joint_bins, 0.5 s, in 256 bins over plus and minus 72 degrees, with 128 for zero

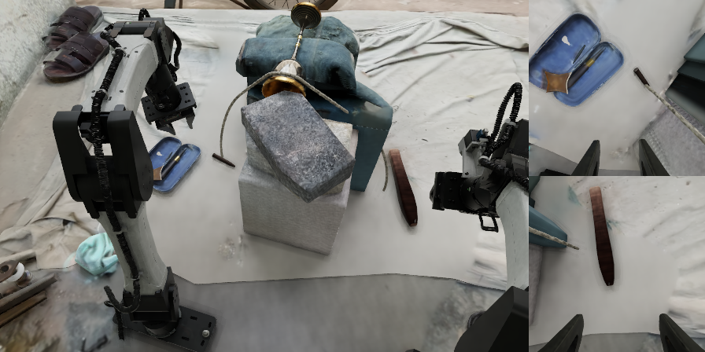R joints -8 83 69 -49 -9 -14, 348 -254 169, 46 8 -88, 14 -99 -2, 68. L joints 18 107 102 -78 6 -20, 361 324 176, 14 -7 -99, 59 -79 14, 35. Camera -116 -17 782, 54 17 -82, 29 -96 -1

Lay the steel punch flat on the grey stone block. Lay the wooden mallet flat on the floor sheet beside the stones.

137 149 117 163 128 128 183 124 162 143 131 138 84 82
